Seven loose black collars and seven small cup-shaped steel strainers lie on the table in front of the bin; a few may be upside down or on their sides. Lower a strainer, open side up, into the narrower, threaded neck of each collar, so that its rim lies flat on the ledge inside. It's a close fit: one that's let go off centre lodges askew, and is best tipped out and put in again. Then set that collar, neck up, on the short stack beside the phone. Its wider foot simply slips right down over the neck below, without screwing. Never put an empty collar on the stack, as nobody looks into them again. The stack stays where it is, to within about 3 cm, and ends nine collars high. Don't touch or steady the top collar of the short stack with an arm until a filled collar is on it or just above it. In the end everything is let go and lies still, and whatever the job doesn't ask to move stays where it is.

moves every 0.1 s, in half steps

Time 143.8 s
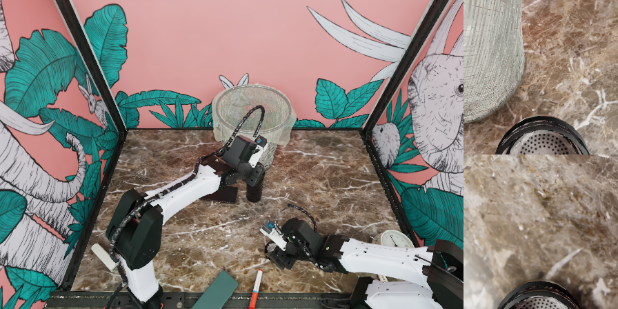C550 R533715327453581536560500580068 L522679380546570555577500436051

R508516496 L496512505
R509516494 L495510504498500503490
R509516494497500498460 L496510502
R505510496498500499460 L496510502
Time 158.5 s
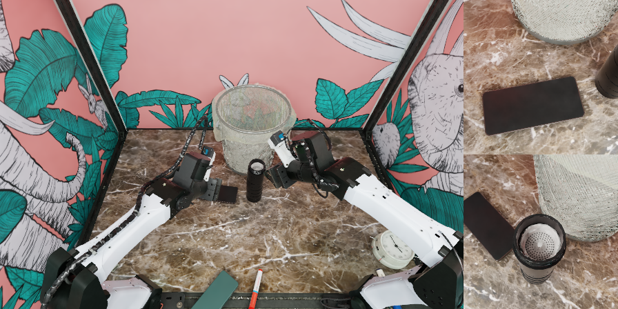C550 R532660368457569559581500559068 L483674365524571566594500466068

R499494502
R499496502
R499496502
R499496502
R499496502
R499496502
hold
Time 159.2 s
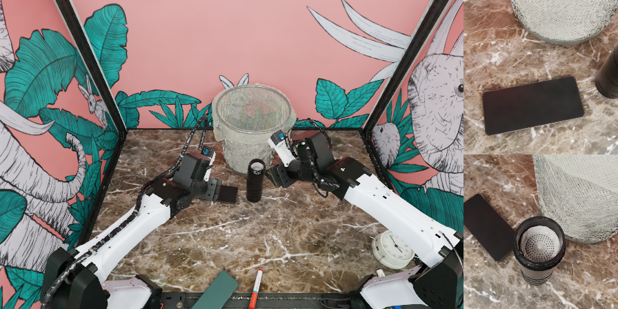C550 R532659368457568559581500559068 L483674365524571566594500466068

hold
hold
hold
hold
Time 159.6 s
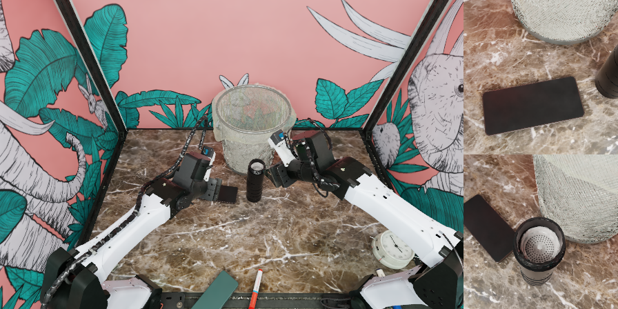C550 R532659368457568559581500559068 L483674365524571566594500466068

hold
hold
hold
hold
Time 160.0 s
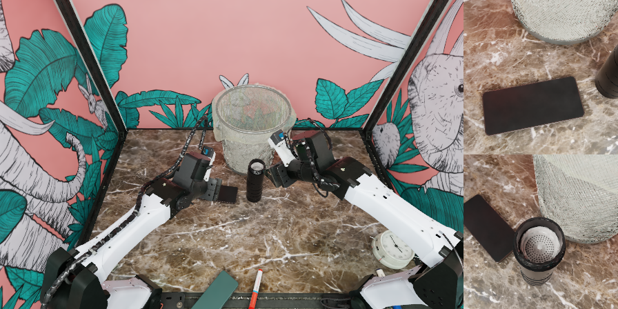C550 R532659368457568559581500559068 L483674365524571566594500466068

hold
hold
hold
hold
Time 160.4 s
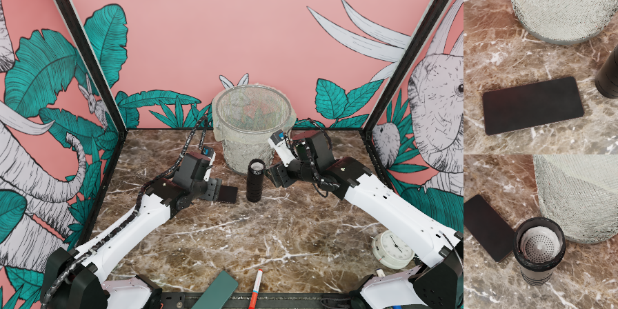C550 R532659368457568559581500559068 L483674365524571566594500466068

done
